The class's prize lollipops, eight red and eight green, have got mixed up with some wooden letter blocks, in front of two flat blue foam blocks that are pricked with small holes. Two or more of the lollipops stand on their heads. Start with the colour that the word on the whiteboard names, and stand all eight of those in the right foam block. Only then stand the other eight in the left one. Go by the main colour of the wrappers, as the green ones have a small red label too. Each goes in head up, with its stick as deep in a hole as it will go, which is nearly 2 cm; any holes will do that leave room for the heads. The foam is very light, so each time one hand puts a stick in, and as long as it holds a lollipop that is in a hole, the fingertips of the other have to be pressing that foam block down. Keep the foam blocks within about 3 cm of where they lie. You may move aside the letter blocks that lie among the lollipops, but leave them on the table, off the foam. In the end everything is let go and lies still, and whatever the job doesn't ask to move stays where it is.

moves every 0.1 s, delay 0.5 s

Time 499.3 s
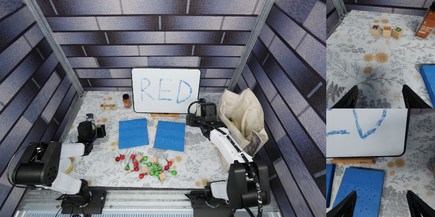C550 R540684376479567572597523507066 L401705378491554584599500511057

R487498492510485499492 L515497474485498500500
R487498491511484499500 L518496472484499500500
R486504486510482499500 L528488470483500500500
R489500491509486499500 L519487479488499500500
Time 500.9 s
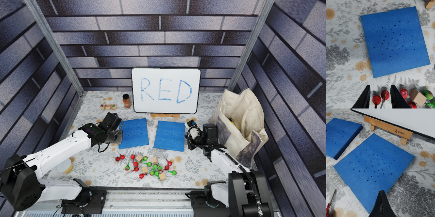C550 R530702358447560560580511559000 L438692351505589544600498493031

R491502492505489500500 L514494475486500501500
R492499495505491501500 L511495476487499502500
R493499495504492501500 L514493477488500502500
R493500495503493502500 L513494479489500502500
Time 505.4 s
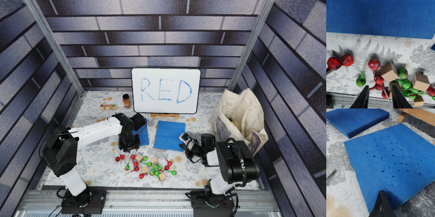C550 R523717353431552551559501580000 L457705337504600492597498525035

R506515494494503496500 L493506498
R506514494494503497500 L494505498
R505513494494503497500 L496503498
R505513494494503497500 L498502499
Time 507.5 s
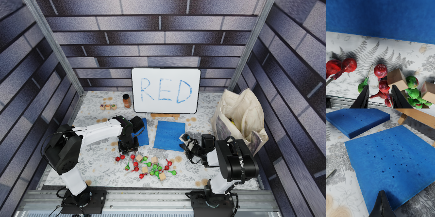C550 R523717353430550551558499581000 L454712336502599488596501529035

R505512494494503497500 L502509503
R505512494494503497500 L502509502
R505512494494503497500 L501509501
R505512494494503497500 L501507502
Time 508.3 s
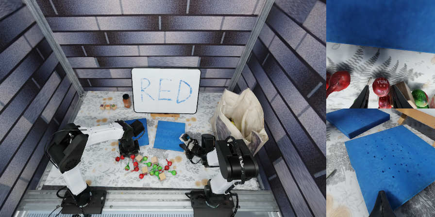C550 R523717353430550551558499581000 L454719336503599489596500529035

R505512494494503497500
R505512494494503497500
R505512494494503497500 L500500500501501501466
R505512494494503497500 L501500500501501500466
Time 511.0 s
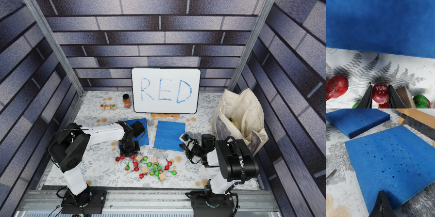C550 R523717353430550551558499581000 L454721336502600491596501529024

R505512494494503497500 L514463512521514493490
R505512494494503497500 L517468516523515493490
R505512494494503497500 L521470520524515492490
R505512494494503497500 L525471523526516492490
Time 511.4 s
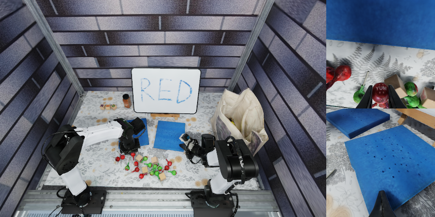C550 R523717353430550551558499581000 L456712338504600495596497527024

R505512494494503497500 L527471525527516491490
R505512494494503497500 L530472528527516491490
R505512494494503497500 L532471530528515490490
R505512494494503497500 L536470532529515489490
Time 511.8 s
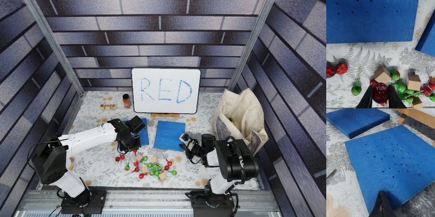C550 R523717353430550551558499581000 L461702339511599513598488514024

R505512494494503497500 L538469532529516489490
R505512494494503497500 L541468534530516488490
R505512494494503497500 L544467536530516488490
R505512494494503497500 L533474527523512491490
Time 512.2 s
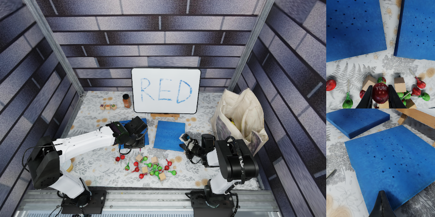C550 R523717353430550551558499581000 L468697345520593531598480496024

R505512494494503497500 L534478527523512491490
R505512494494503497500 L536479528524513491490
R505512494494503497500 L531480524521511492490
R505512494494503497500 L534479525522511491490
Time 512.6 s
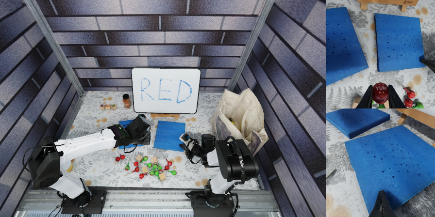C550 R523717353430550551558499581000 L479692352533582547594475477024

R505512494494503497500 L538476527523512490490
R505512494494503497500 L534477523521511491490
R505512494494503497500 L537476525522512490490
R505512494494503497500 L542470527524513488490
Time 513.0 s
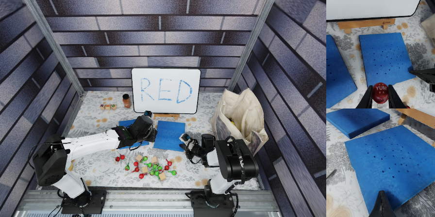C550 R523717353430550551558499581000 L488690358544571556589474463024

R505512494494503497500 L539467525523512488490
R505512494494503497500 L542465528524513487490
R505512494494503497500 L544460530525513486490
R505512494494503497500 L542459529524512486490
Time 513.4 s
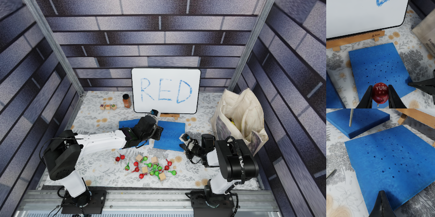C550 R523717353430550551558499581000 L496691364551561561585477452024

R505512494494503497500 L540464529524512487490
R505512494494503497500 L538467529525512487490
R505512494494503497500 L530468525522510488490
R505512494494503497500 L521476519518507490490
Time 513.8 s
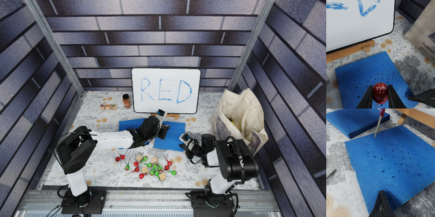C550 R523717353430550551558499581000 L506692370560551562578481441024

R505512494494503497500 L514480514515505491490
R505512494494503497500 L511477513514504491490
R505512494494503497500 L508481511512503492490
R505512494494503497500 L505482510510503493490
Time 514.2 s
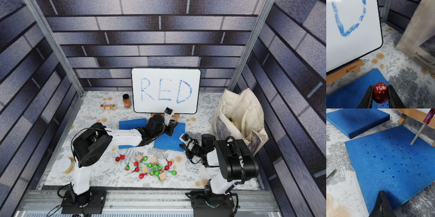C550 R523717353430550551558499581000 L517693377569537562570485431024

R505512494494503497500 L504482510510502493490
R505512494494503497500 L503483510509502493490
R505512494494503497500 L503483509509501493490
R505512494494503497500 L502483509508501494490
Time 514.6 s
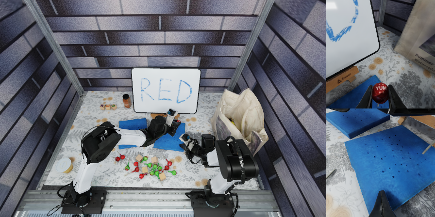C550 R523717353430550551558499581000 L521696379572532561567488427024

R505512494494503497500 L502483509508501494490
R505512494494503497500 L501483508508501494490
R505512494494503497500 L501483508508501494490
R505512494494503497500 L501483508508501494490
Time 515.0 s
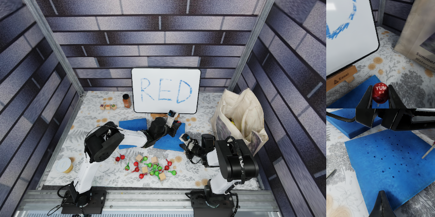C550 R523717353430550551558499581000 L522699379573530561566488426024

R505512494494503497500 L501482508508501495490
R505512494494503497500 L500481507507501495490
R505512494494503497500 L500480507507501495490
R505512494494503497500 L500479507507501495490
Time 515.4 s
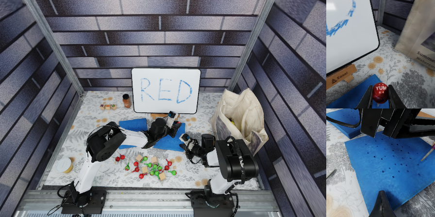C550 R523717353430550551558499581000 L522701379573530561566488426024

R505512494494503497500 L500479507507501495490
R505512494494503497500 L500479507507501495490
R505512494494503497500 L500481506507501495490
R505512494494503497500 L501484504505501496490
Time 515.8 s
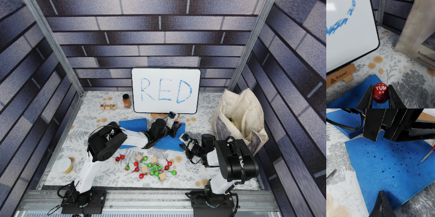C550 R523717353430550551558499581000 L523701379574529561566488426024

R505512494494503497500 L501488502504501497490
R505512494494503497500 L501494500
R505512494494503497500 L500496500
R505512494494503497500
R505512494494503497500
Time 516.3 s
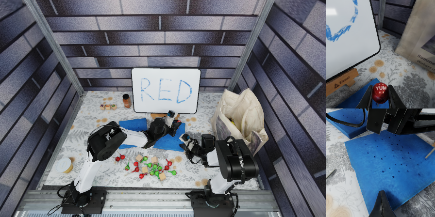C550 R523717353430550551558499581000 L522699381574525562566489425024

R505512494494503497500
R505512494494503497500 L500505500499500503490
R505512494494503497500 L499510500500501506490
R505512494494503497500 L498515499498501507490
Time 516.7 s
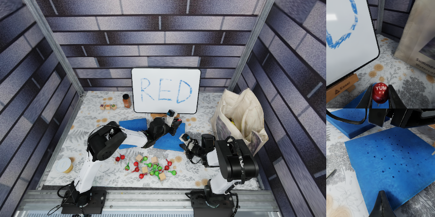C550 R523717353430550551558499581000 L523696381576521562565490424024

R505512494494503497500 L498518498496500508490
R505512494494503497500 L498518498496500507490
R505512494494503497500 L498516498496500506490
R505512494494503497500 L499513499497500505490
R505512494494503497500 L499511499497500504490
R505512494494503497500 L500511500497500503490
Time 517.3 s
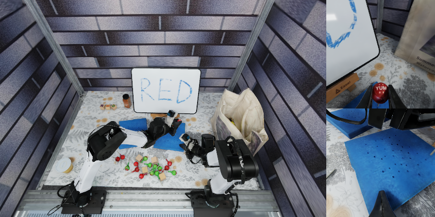C550 R523717353430550551558499581000 L522697381575523562565492424024

R505512494494503497500 L500511500498500503490
R505512494494503497500 L501511501
R505512494494503497500 L502513501499500502490
R505512494494503497500 L502515502
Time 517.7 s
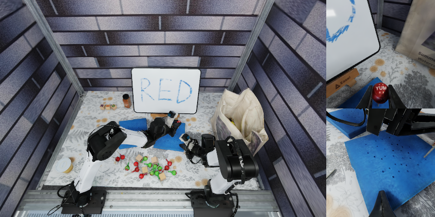C550 R523717353430550551558499581000 L522700381575527561565493424024

R505512494494503497500 L502516502499500501490
R505512494494503497500 L503516502499499500490
R505512494494503497500 L502518503
R505512494494503497500 L502519502497499500490
R505512494494503497500 L501519502497498500490
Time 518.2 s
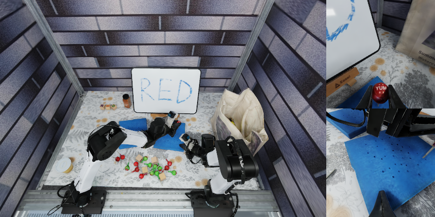C550 R523717353430550551558499581000 L522701381574527561565494424024

R505512494494503497500 L500516501497498500490
R505512494494503497500 L500512501497499500490
R505512494494503497500 L500509501
R505512494494503497500 L500509501
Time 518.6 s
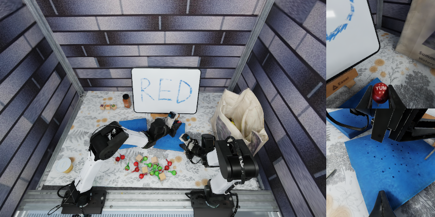C550 R523717353430550551558499581000 L523702381575525561564493424024

R505512494494503497500 L500509501
R505512494494503497500 L500508501
R505512495494503497500 L500506501
R505512494494503497500 L500503500
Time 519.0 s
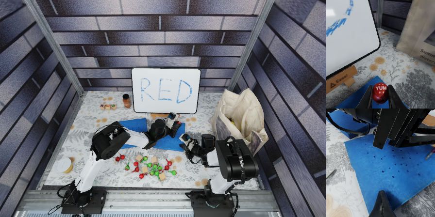C550 R523717353430550551558499581000 L523704382575526561564493424024

R505512494494503497500 L500503500
R505512495494503497500 L500503500
R505512495494503497500 L500503499
R505512495494503497500 L500503499
R505512495494503497500 L500503499
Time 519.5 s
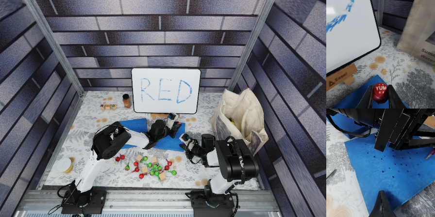C550 R523717353430550551558499581000 L523705382575526561565492424024

R505512494494503497500 L500503499
R505512494494503497500 L500503499
R505512495494503497500 L500503499
R505512494494503497500 L500503499
R505512494494503497500 L500503499500500501514
R505512494494503497500 L500503499500500501513
R505512494494503497500 L500503499500500501511
R505512495494503497500
R505512494494503497500 L501493500
R505512495494503497500 L501492500
R505512494494503497500 L497490498
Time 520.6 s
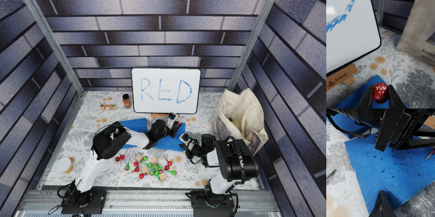C550 R523717353430550551559499581000 L523706382575527561565491425030

R505512494494503497500 L493488495
R505512494494503497500 L485479487502501499500
R505512494494503497500 L478467480502502500500
R505512494494503497500 L481446478505506503500
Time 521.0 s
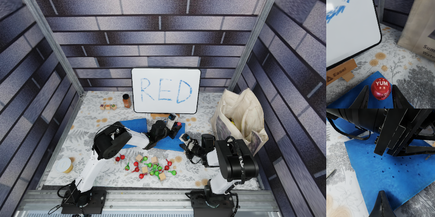C550 R523717353430550551559499581000 L523708382574529561565491425036

R505512495494503497500 L486433479507510506500
R505512494494503497500 L491439478508514512486
R505512494494503497500 L490456475506517518486
R505512494494503497500 L489477474504518524488
R505512494494503497500 L490484474503519526495
